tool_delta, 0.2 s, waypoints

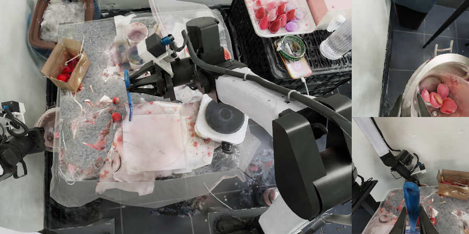R -70 509 227, -97 14 -21, -18 20 96, 16. L -369 733 170, 0 81 59, 98 -12 17, 18. Camera 682, 5 96 29, 100 -5 0

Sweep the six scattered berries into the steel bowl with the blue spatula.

R501511529500500500484 L500500500500499501483
